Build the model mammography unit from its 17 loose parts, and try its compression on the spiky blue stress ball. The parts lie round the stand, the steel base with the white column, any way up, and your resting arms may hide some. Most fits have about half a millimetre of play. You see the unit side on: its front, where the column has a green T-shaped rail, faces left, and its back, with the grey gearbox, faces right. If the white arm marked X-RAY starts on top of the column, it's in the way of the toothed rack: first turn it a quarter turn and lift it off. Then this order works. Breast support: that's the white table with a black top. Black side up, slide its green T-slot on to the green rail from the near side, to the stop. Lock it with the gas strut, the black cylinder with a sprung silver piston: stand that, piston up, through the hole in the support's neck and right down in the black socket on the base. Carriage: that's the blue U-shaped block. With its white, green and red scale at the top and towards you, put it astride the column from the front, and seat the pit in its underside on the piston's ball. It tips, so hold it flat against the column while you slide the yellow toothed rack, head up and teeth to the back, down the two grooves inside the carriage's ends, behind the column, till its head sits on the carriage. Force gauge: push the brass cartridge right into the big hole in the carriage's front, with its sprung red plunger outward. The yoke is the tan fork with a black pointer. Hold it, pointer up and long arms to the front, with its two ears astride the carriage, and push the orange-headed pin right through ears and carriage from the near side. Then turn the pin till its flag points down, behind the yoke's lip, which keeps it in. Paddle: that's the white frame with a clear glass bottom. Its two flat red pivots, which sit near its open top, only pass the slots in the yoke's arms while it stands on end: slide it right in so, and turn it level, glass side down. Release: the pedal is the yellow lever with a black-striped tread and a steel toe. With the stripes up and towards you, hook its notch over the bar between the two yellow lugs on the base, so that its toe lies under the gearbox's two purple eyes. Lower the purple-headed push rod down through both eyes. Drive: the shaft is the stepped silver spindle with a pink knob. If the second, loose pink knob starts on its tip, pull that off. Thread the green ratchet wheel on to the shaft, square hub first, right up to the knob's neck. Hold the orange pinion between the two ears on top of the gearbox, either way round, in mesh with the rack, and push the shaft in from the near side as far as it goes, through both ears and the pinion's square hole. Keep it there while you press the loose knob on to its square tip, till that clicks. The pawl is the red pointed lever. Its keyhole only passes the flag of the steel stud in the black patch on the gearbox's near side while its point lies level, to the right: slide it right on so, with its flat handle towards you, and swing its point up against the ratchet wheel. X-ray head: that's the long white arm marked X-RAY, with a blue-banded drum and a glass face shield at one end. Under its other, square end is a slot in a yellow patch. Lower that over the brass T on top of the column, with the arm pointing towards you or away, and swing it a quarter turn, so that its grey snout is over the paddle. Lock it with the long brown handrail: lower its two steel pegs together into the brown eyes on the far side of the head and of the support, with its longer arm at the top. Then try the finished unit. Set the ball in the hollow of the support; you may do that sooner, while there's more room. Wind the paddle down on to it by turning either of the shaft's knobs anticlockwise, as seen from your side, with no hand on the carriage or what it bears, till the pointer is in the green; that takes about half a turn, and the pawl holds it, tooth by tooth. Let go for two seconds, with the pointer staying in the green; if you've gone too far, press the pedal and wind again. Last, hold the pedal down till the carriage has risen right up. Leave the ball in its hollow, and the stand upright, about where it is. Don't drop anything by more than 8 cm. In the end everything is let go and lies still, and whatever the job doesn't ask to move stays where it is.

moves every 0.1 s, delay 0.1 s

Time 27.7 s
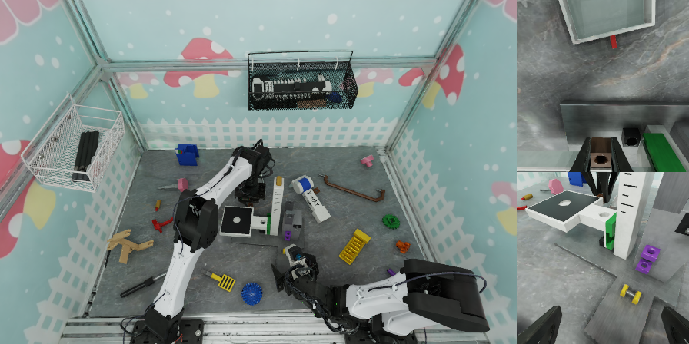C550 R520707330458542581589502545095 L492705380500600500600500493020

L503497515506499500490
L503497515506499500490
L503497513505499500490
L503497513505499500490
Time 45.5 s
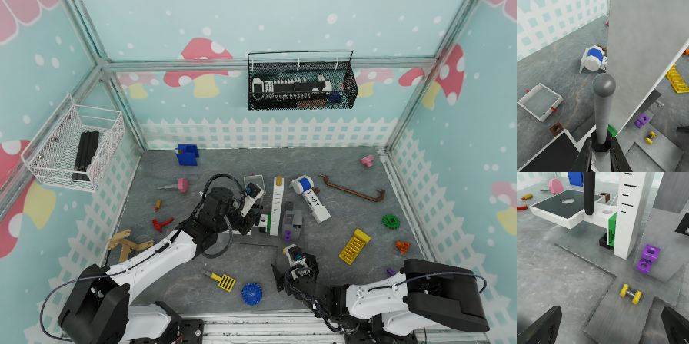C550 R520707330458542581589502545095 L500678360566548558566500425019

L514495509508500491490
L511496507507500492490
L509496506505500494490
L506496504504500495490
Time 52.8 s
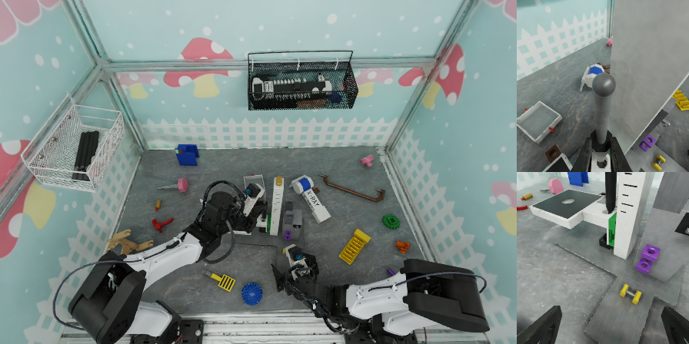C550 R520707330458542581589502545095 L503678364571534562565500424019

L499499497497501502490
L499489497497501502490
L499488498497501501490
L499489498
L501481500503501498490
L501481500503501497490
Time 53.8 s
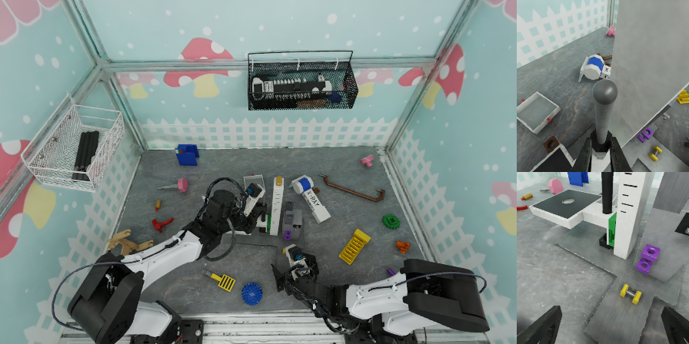C550 R520707330458542581589502545095 L503680363569541559566498425019

L502483501504501497490
L503485503504501497490
L503487503504501497490
L504488503504501497490
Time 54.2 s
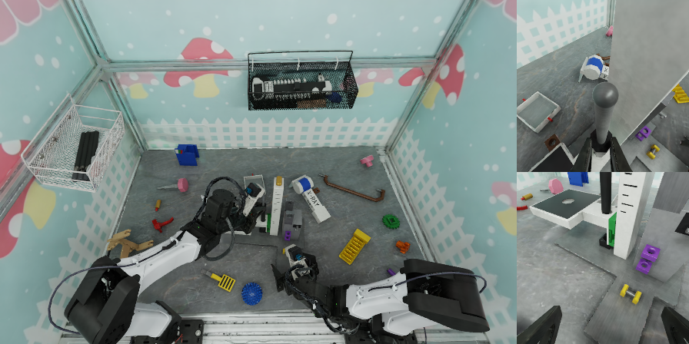C550 R520707330458542581589502545095 L502678362569541559566498425019

L504488503504501497490
L503489503504501497490
L502490504504500497490
L502491504504500498490
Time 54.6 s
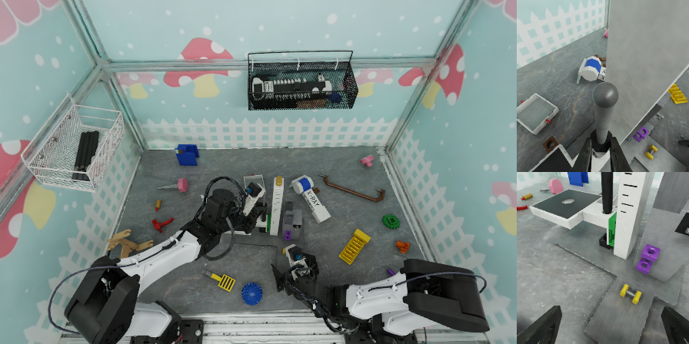C550 R520707330458542581589502545095 L503678362571540558564497424019

L501492504504499498490
L500494504503499499490
L499495504
L499498503
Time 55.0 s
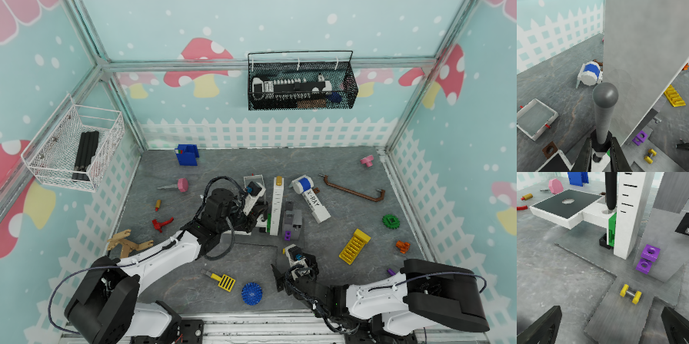C550 R520707330458542581589502545095 L504676362572537558564498423019

L499499502
hold
L499501501
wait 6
L498501500499499503490
L496500500498498505490
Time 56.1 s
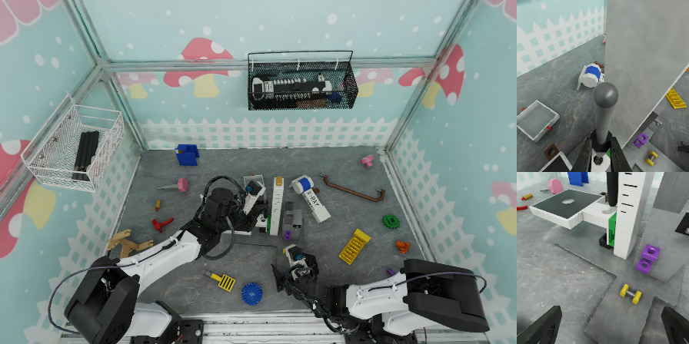C550 R520707330458542581589502545095 L504675363572537559564499423019

L496501499498499504490
L496504498498499504490
L496507496498500503490
L497506497498500502490
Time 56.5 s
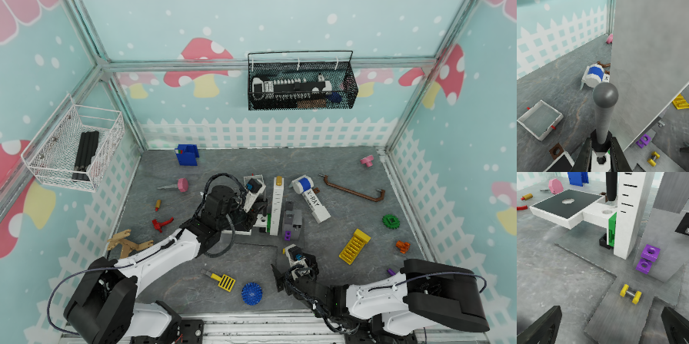C550 R520707330458542581589502545095 L503674363570538560565500424019

L498505497
L498504497
L499504497
L498504498
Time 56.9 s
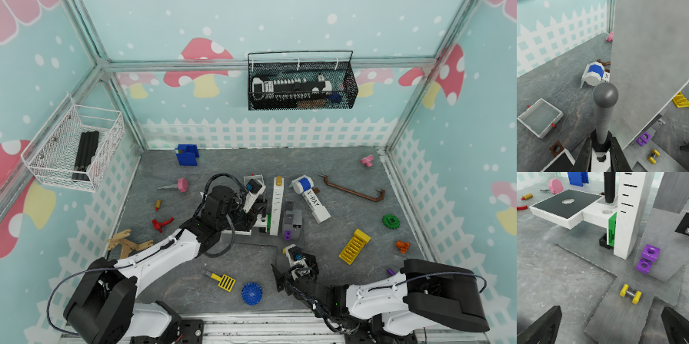C550 R520707330458542581589502545095 L503674363570539560565500424019

L499504498
L499503499
L500503499
L500503499
L500503499
L499503499
L499502499
L499502500
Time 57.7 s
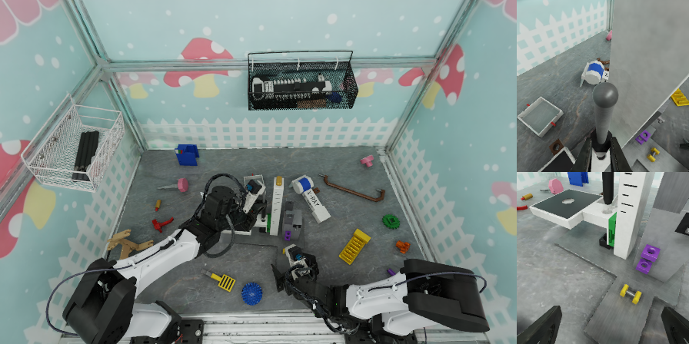C550 R520707330458542581589502545095 L503675363569540560565500424019

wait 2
L502503499499501501490
L503505499
L502505499
L501504500
L502504500
L502504500
L502504500
L502504500
L502504500
L501504500
L501504501
L500503501
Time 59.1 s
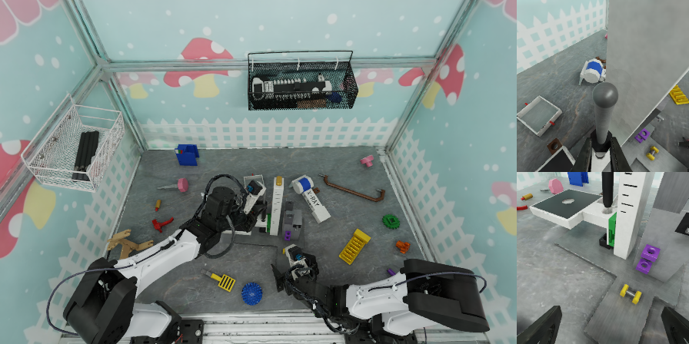C550 R520707330458542581589502545095 L503676362570541559565500424019

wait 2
L500501500
L500502500
L500503500
L499504501
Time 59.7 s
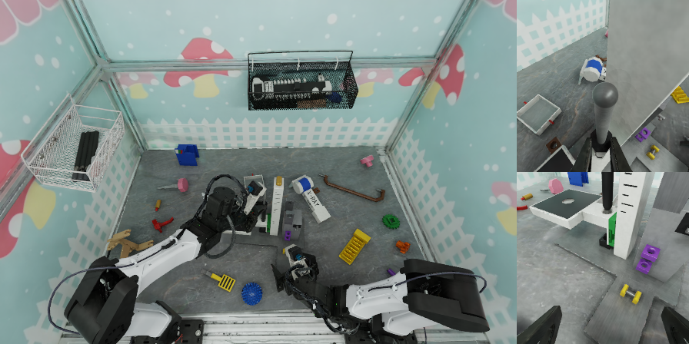C550 R520707330458542581589502545095 L503677362569542559565500424019

L500505501
L500504502
L500504502
L500505502
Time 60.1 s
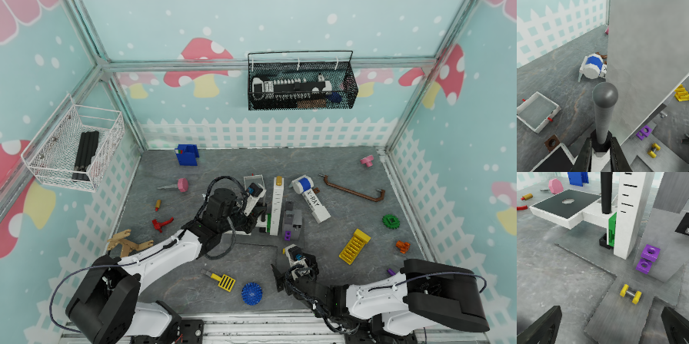C550 R520707330458542581589502545095 L503679362569542559565500424019

L500504501
L500502501
hold
hold
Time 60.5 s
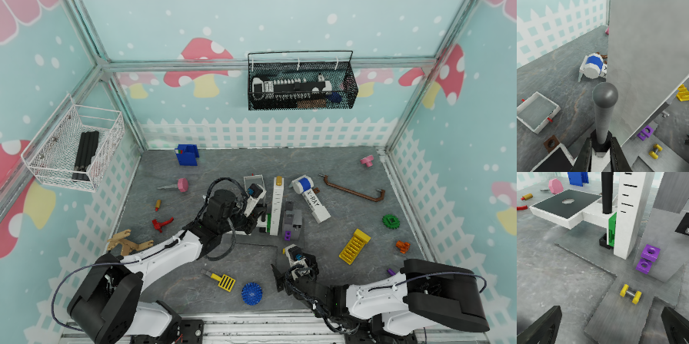C550 R520707330458542581589502545095 L503680362569542559565500424019

hold
L499509501500500499509
L500518501
L500523501
L501521501
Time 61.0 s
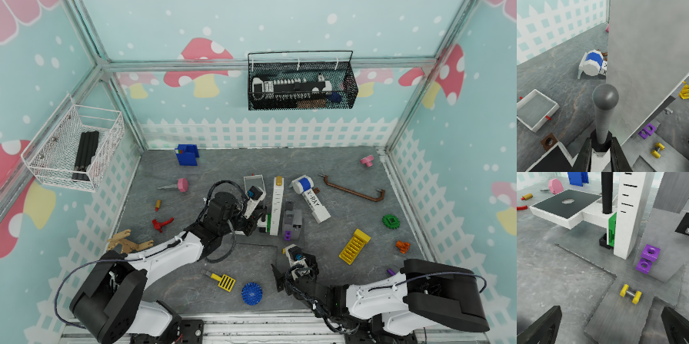C550 R520707330458542581589502545095 L503684362569542559565500424020

L501514501
L502506501
L502504501
L502504501
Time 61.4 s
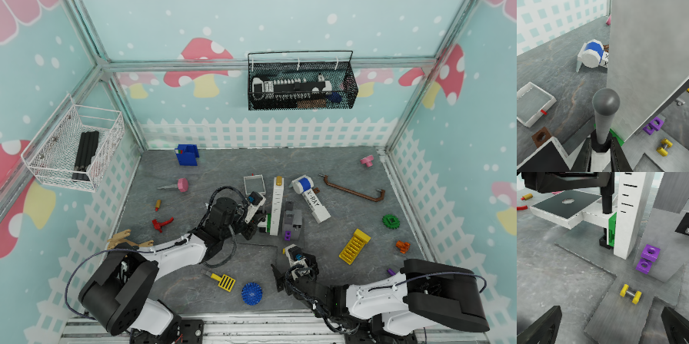C550 R520707330458542581589502545095 L503690362568543559565500424020

L502505501
L502504501
L502502501
L502502500
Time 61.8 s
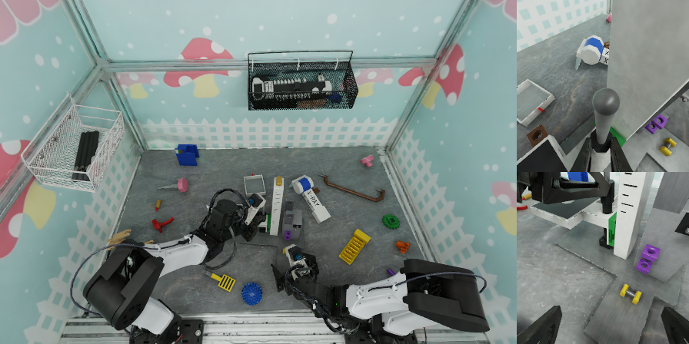C550 R520707330458542581589502545095 L503693363568543559565500424020

L502502500
hold
hold
hold
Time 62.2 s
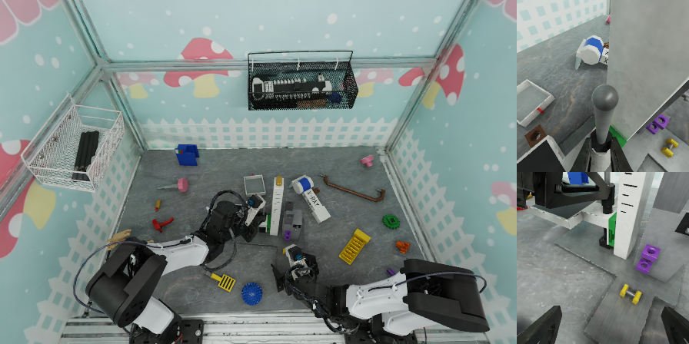C550 R520707330458542581589502545095 L503694363569542559565500424020

hold
hold
L501502500
L501504499
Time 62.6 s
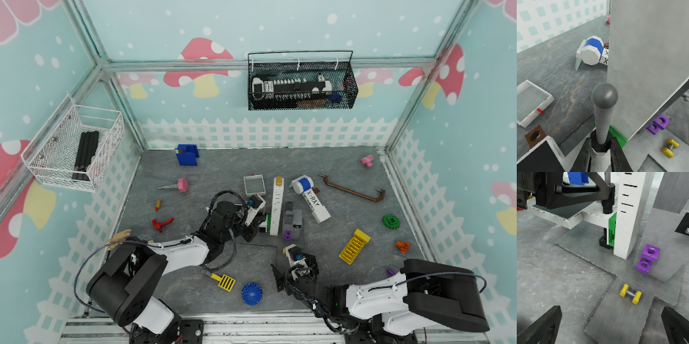C550 R520707330458542581589502545095 L503694363569541559565500424020

L501506499
L501508499
L501508499
L501508498
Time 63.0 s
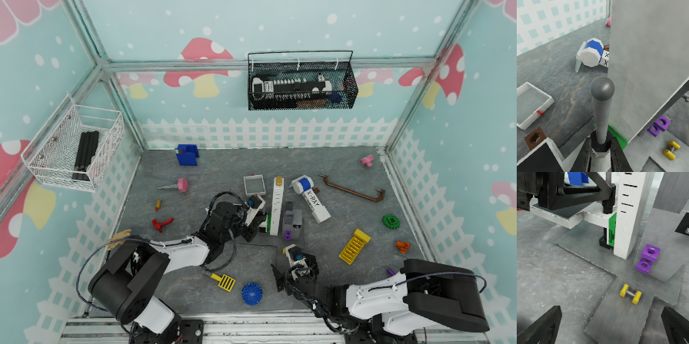C550 R520707330458542581589502545095 L503694363570539560565500424020

L500508498497500501500
L500508499497499502500
L499508499497499502500
L499508499497499502500
L498508500497499502500
L498508500497499502500
L499508500497499502500
L499508499497499502500
L499508499497499502500
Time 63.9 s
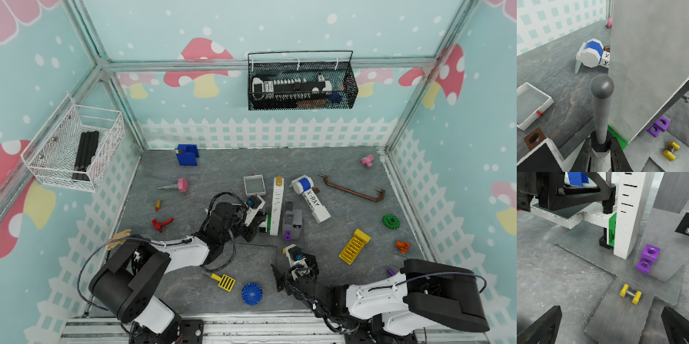C550 R520707330458542581589502545095 L503694363570539560565500424020

L498508500498499502500
L498508500498499502500
L497507499497499503500
L496506498496499504500
L497509496495494504500
L498511495494490505500
L498512494494489504500
L496513496495497504500
L494513497495505504500
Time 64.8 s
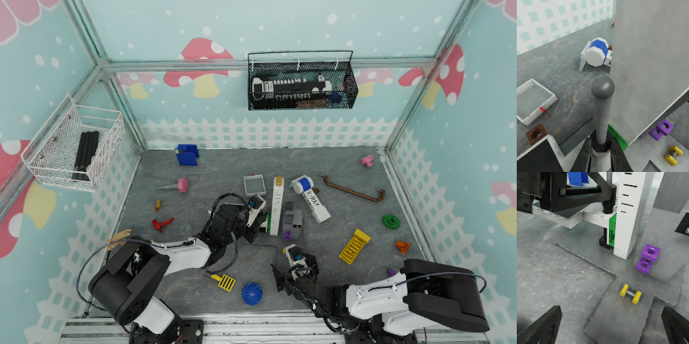C550 R520707330458542581589502545095 L503694363566540564569500428020

L495514497495512504500
L498514495495518504500
L500511494497509503500
L501509493497498503500
